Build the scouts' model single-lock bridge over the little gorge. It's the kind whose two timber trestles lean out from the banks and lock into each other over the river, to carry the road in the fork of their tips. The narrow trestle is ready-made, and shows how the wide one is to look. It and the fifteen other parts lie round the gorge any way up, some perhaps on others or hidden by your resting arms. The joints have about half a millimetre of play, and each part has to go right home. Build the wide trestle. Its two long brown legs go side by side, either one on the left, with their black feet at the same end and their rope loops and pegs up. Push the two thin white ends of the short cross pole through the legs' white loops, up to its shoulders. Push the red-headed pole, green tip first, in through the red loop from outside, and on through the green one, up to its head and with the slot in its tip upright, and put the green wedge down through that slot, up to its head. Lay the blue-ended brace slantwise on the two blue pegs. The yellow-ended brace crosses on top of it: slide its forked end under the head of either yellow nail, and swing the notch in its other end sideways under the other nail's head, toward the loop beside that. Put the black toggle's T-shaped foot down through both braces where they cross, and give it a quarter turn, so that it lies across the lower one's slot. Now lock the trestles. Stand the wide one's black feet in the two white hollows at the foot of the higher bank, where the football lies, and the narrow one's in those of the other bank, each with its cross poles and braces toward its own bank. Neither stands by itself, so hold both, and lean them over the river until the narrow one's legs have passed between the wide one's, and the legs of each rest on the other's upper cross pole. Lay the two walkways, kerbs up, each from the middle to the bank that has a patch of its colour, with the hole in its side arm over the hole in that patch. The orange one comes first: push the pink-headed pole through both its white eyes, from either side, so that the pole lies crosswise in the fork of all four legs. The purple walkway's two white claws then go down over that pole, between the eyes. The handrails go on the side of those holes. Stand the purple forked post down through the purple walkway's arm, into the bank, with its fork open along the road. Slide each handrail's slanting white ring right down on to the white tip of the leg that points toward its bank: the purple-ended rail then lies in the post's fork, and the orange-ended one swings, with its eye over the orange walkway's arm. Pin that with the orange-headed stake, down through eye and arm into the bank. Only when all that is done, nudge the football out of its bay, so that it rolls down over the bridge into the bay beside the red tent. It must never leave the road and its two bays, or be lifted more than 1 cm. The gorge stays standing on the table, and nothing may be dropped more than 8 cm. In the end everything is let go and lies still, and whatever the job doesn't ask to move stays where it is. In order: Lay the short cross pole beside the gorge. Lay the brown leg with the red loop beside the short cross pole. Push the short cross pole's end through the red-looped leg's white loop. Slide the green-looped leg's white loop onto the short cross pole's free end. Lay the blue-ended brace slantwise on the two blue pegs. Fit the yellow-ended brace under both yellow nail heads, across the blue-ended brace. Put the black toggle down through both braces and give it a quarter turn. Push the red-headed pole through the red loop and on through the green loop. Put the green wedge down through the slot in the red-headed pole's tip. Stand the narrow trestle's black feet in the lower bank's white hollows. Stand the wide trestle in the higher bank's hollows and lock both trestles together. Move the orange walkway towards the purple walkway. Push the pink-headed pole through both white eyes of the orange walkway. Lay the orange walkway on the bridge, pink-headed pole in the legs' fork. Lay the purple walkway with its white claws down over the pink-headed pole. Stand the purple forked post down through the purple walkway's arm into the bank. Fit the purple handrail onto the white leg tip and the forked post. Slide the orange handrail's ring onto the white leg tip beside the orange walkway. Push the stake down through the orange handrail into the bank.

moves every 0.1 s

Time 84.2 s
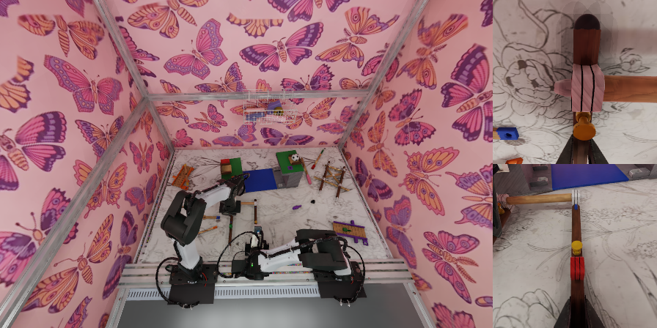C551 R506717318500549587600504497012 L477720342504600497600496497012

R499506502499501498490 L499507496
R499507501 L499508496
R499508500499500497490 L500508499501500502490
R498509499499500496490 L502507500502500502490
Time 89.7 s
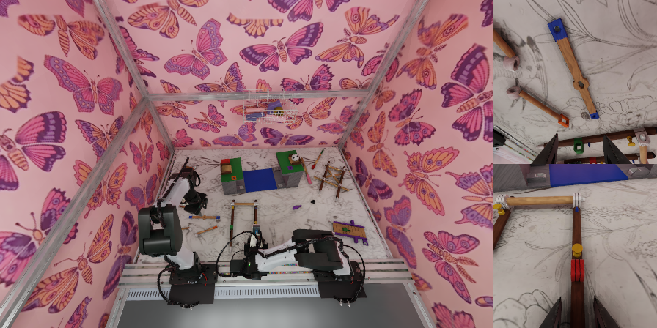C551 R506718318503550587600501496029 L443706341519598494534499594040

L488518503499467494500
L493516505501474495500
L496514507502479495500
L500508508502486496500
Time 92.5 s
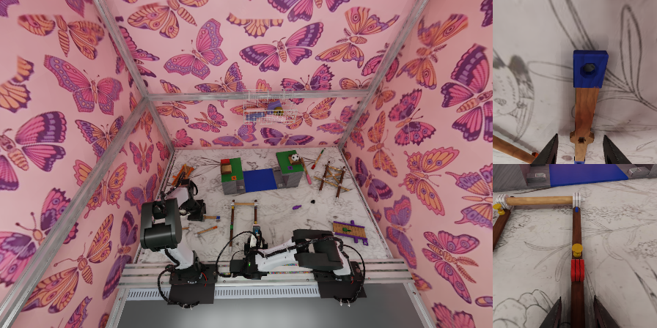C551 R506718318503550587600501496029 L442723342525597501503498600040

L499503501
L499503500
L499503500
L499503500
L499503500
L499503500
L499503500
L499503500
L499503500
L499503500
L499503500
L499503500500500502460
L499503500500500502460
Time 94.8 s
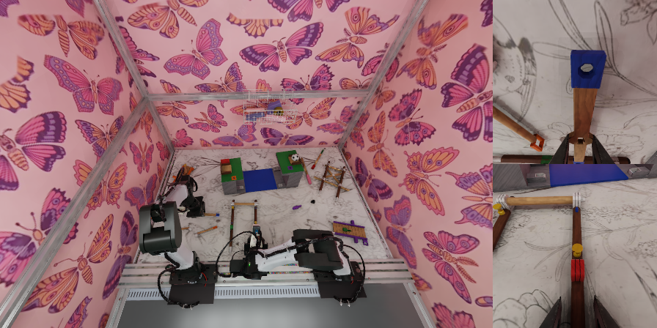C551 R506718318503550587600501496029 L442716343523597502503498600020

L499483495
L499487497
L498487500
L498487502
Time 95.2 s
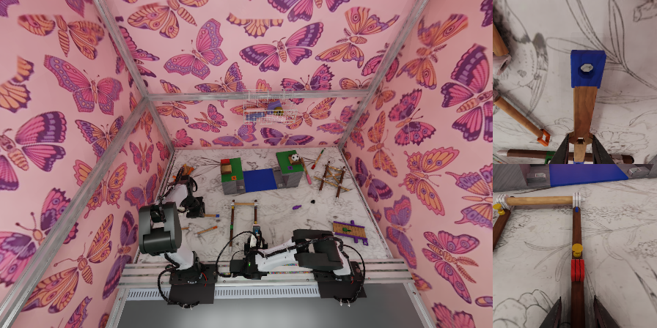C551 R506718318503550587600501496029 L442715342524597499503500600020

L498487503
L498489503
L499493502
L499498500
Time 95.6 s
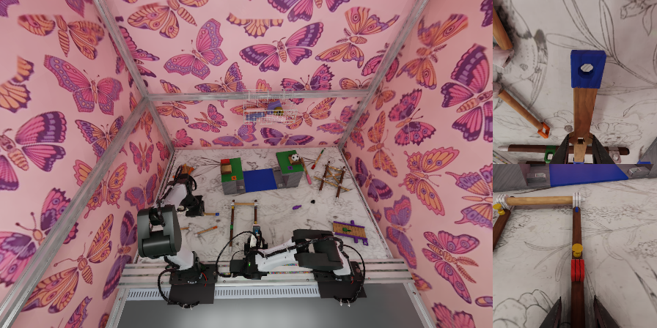C551 R506718318503550587600501496029 L442712342523597501503498600020

hold
hold
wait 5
L505500495500509501490
L509500488500517502490
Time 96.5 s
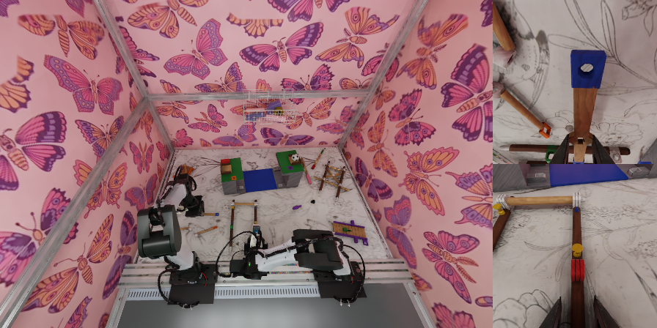C551 R506718318503550587600501496029 L442712342523597501505498600020

L514500482500529503490
L518499477500538503490
L520498477500544504490
L519497478500547504490
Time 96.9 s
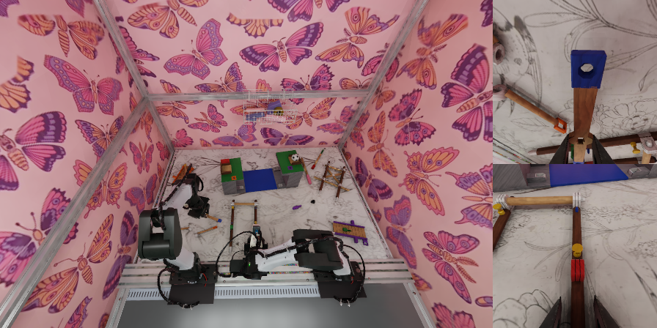C551 R506718318503550587600501496029 L448711338520598496539496592020

L518500479498549504490
L516501481497549504490
L516499485497549503490
L516499488497550503490
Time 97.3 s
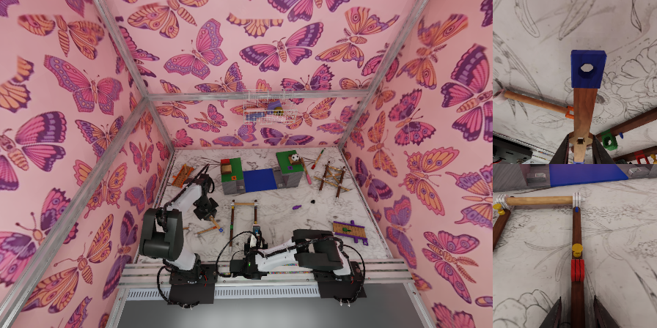C551 R506718318503550587600501496029 L455710333514598488577497563020

L517499490497550503490
L517499492496550503490
L518499494496550503490
L519500497496549503490
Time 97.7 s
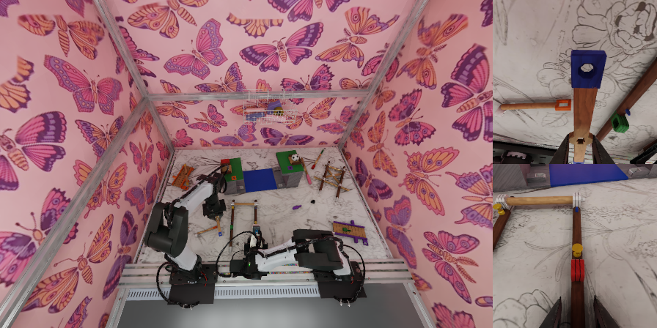C551 R506718318503550587600501496029 L463708332505598483598498519020

L521501498495550503490
L523502500495550503490
L526503503495550503490
L528505504495549503490
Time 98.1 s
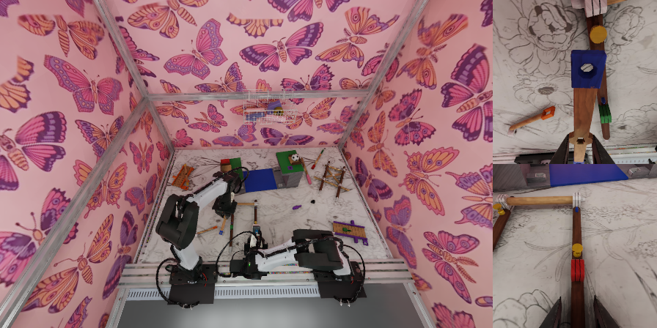C551 R506718318503550587600501496029 L472708333496598481595498470020

L532508507495548504490
L535512510495547504490
L535516512495543504490
L533519513495538504490
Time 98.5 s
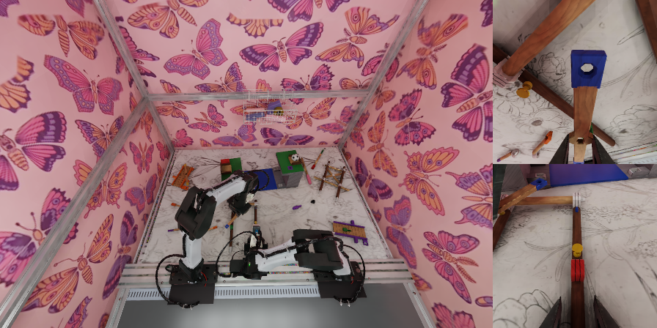C551 R506718318503550587600501496029 L485711338487598483573498432020

L525518511496530504490
L520517509497523504490
L509512504497515503490
L502508500498509503490
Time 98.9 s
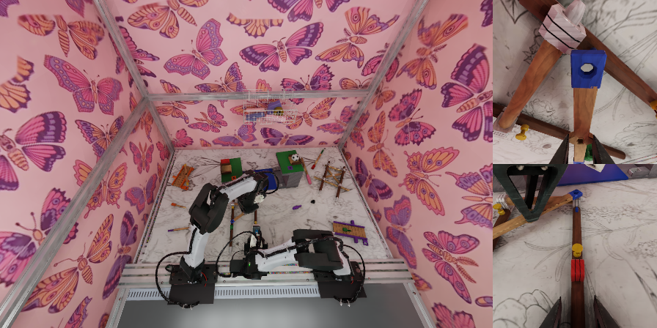C551 R506718318503550587600501496029 L492714342483597484558497418020

L497506497498506503490
L497505497498504503490
L497505497498503503490
L497505497498503503490
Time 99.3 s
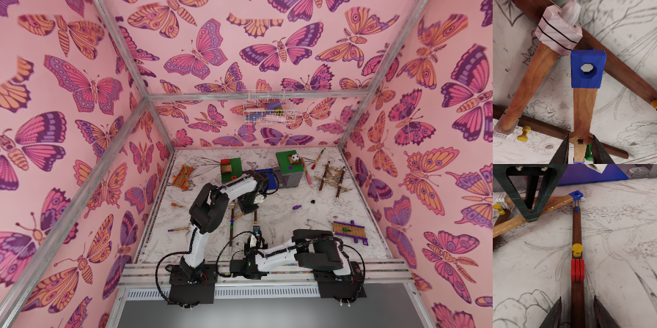C551 R506718318503550587600501496029 L492714342482597484556497417020

L498505497499502503490
L499504497499501502490
L499502497
L499501498
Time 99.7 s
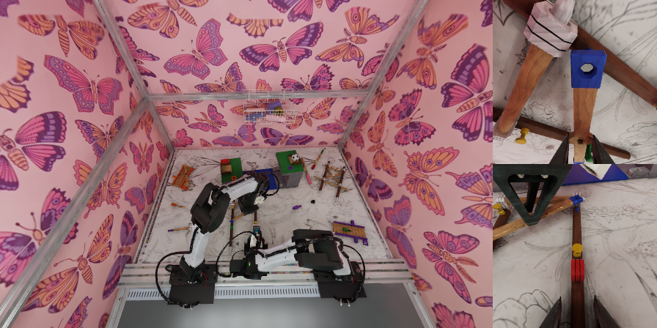C551 R506718318503550587600501496029 L492715341480597484554497416020

L499501499
L499501499
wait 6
L498501498501500501490
L498501496502501502490
L500502498504501502490
L505501503506501501490
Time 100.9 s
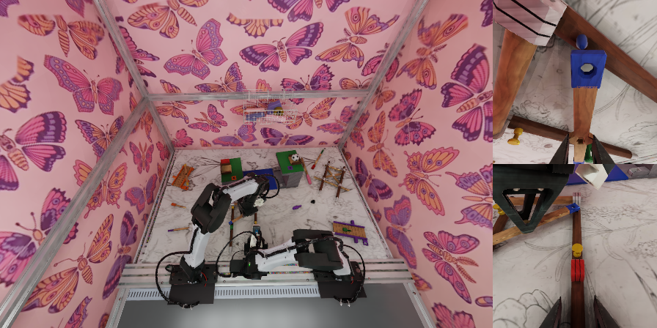C551 R506718318503550587600501496029 L490717339477596483553498415020

L506499506506500499490
L505498507505499499490
L505499506504498498490
L505499506504498498490
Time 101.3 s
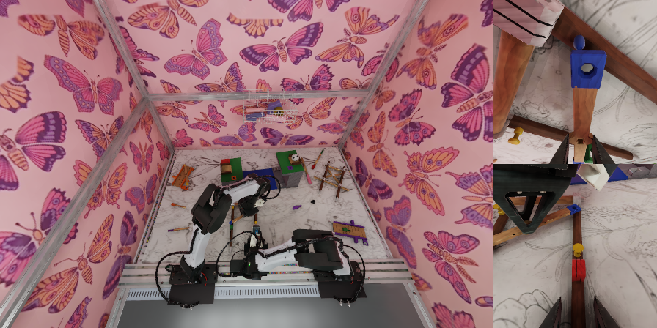C551 R506718318503550587600501496029 L490717339475596485553500415020

L505499506504499498490
L505499506504499498490
L505498506504499498490
L504498506503499498490
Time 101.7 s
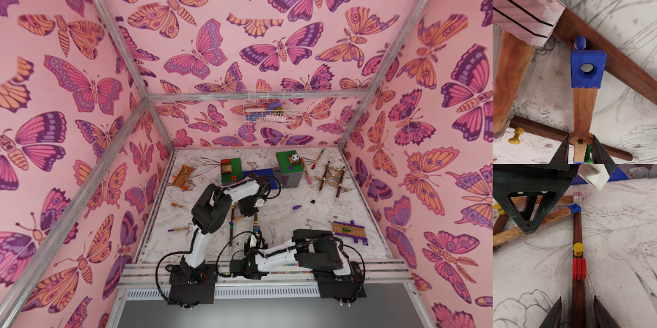C551 R506718318503550587600501496029 L491717339475596486553501415020

L504498505503499498490
L503498504502500498490
L503498503
L502498502
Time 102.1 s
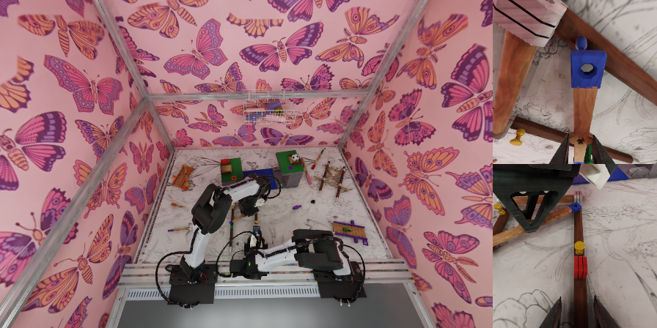C551 R506718318503550587600501496029 L491717340476596487553502415020

L502498502
L501498502
L501498501
L498497498
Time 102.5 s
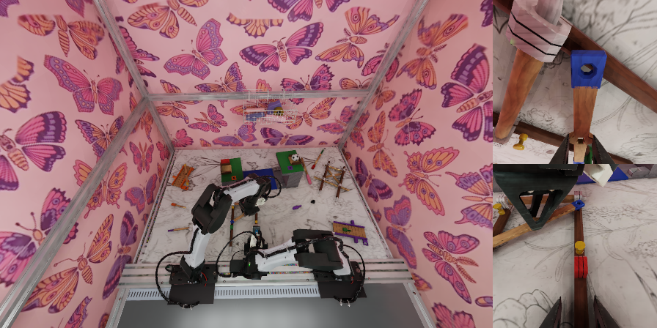C551 R506718318503550587600501496029 L492718341478597489553502415020

L497496497
L497497497
L497497497
L497497500499499501490
L497498503499498500490
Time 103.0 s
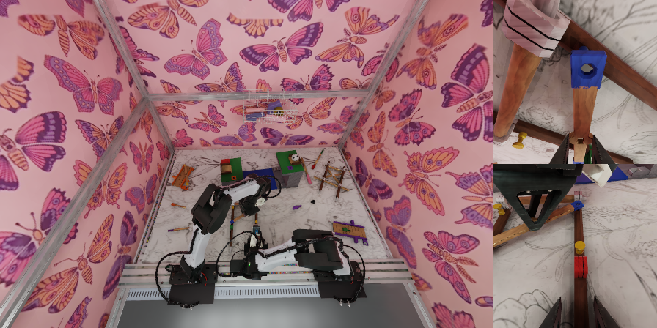C551 R506718318503550587600501496029 L492717341477597488553502415020

L499498502
L500499501498499500490
hold
hold
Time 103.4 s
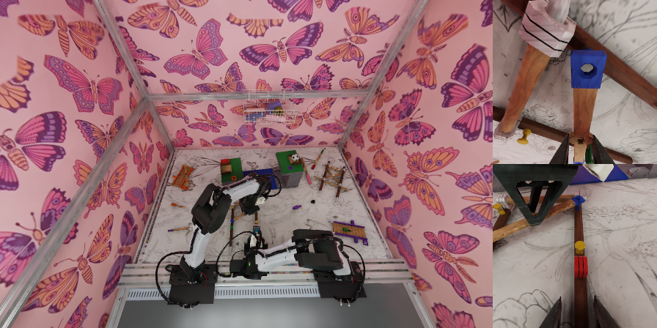C551 R506718318503550587600501496029 L492716342478597489554502416020

L499503498
L498504498
L499504499
L499504499
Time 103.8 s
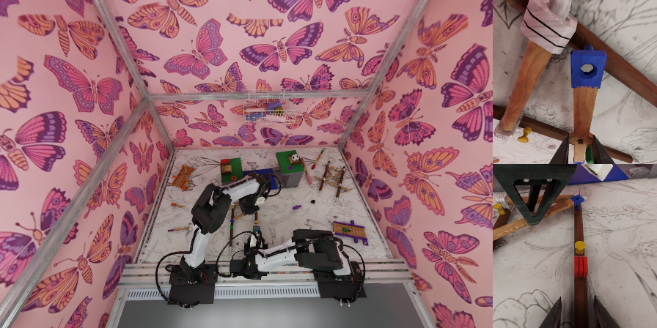C551 R506718318503550587600501496029 L492716342478597488554502416020

L500504499
L500504499
L500504499
L500503499
hold
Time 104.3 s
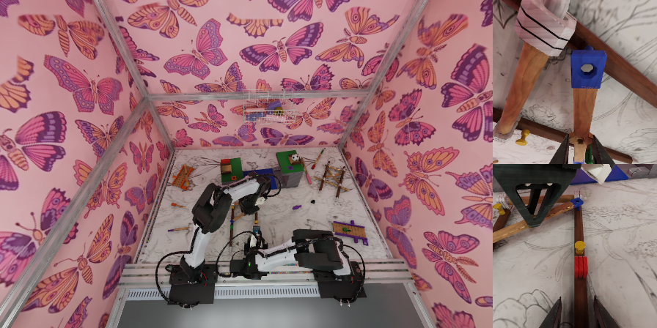C551 R506718318503550587600501496029 L492717342477596487554501416020

hold
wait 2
L500502498500501500509
L499505497499501501500
L499506496
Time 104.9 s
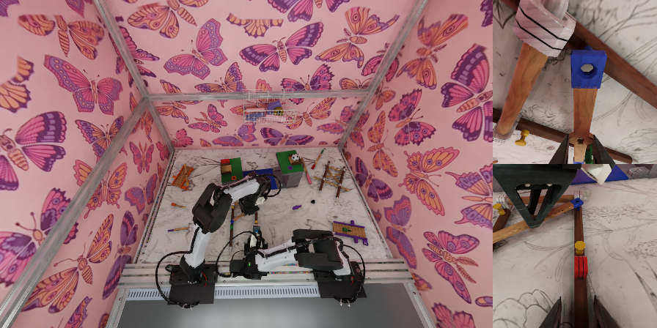C551 R506718318503550587600501496029 L492717341477596487554501416020

L499507496
L500508497
L500507499500500500500
L501507500501500499500
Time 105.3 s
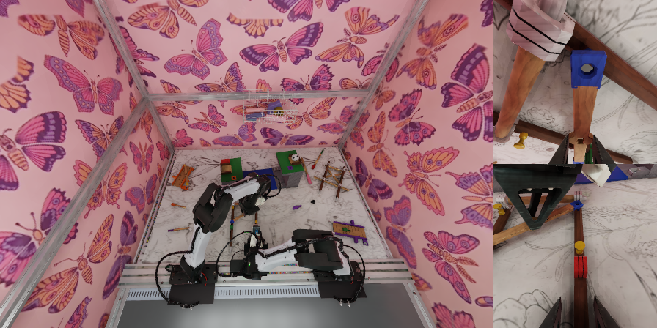C551 R506718318503550587600501496029 L492717342477596486554501416020

L501506500
L500505499
L500505498
L500504498
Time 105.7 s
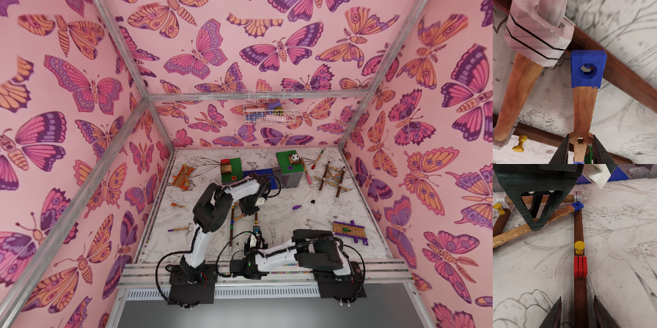C551 R506718318503550587600501496029 L492718342477596486554501416020

L500503499
hold
hold
hold
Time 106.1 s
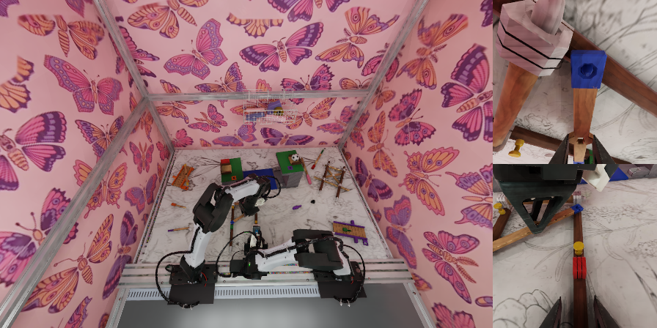C551 R506718318503550587600501496029 L492719341478597487554501416020

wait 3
L500501500
L500503500
L500503500
hold
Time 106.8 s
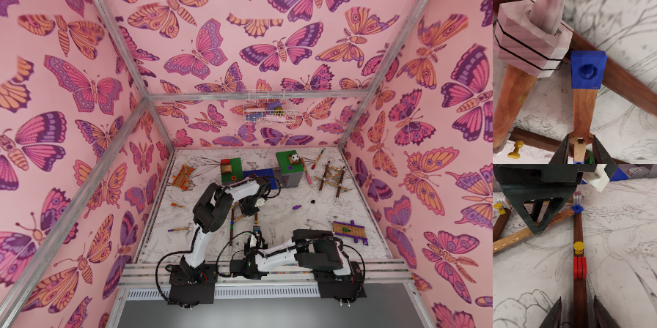C551 R506718318503550587600501496029 L492720341478597487554501416020

hold
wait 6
L500501500500500501515
L499501500500500501515
L500500501500500501509
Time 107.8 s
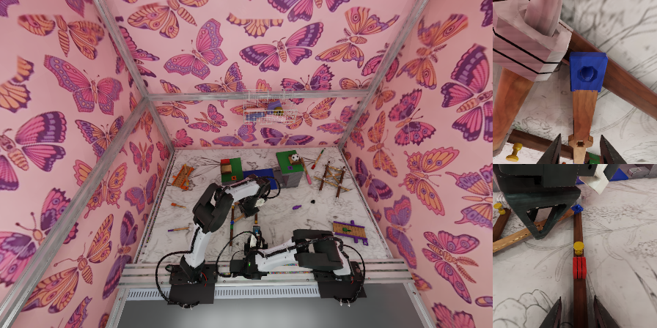C551 R506718318503550587600501496029 L492720341478597487554501416034

L500499501
hold
hold
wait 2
L500498500
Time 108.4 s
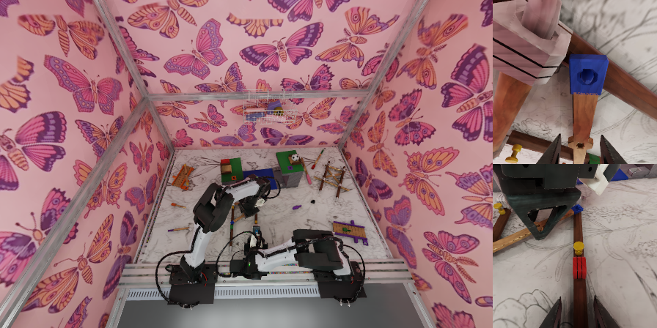C551 R506718318503550587600501496029 L492720341478597487554501416035

L500498500
hold
hold
hold
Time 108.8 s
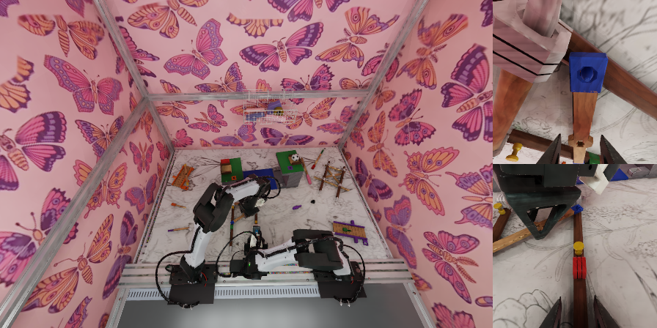C551 R506718318503550587600501496029 L492720341477596486554501416035

hold
L505488503501500498500
L509477505502500497500
L509464505502500498500
L505457502501499499500
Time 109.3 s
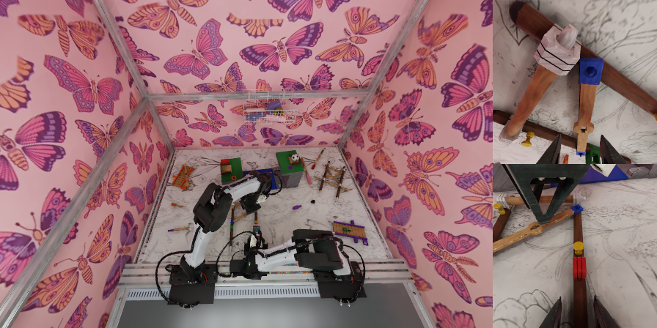C551 R506718318503550587600501496029 L494714344479597489555502416035

L483449499501492498500
L462445497501485497500
L444441503503476493500
L435440512506469490500
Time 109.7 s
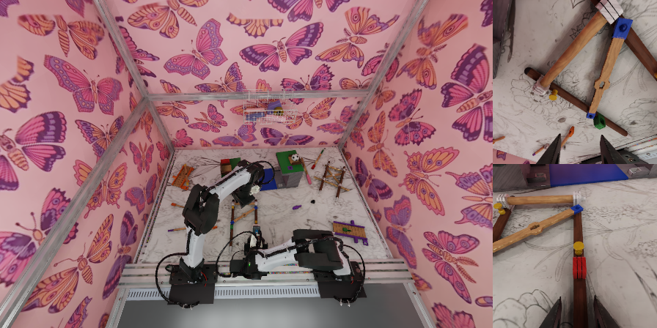C551 R506718318503550587600501496029 L484698347485598489567502426035

L435450522510465488500
L439460529512464487500
L441473535513465487500
L442479541515466487500
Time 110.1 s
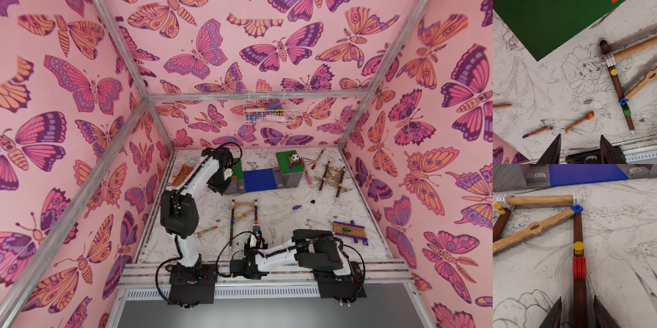C551 R506718318503550587600501496029 L461688356497600494591500459035

L443488547516468489500
L444493553518469490500
L444498556519472491500
L443505558519474492500
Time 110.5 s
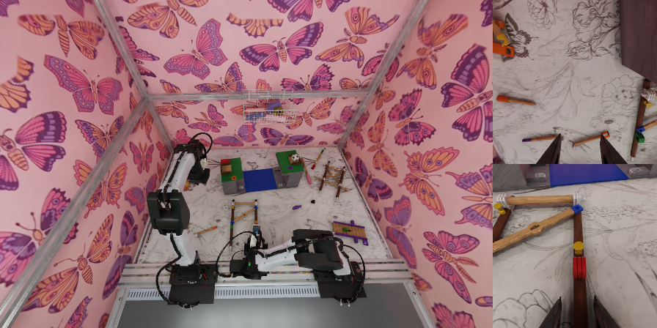C551 R506718318503550587600501496029 L440687369504600507600497494035

L443515559518477494500
L443519560518479495500
L446523561518483496500
L448526561518485497500
